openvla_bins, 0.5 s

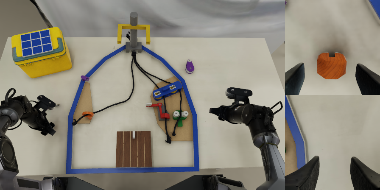R 326 74 768, 1 9 100, 98 19 -3, 38. L -407 131 820, -4 44 90, 84 50 -21, 64. Camera 857, 5 -42 -90

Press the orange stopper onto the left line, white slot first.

128 128 128 128 128 128 97 128 133 137 129 129 130 167
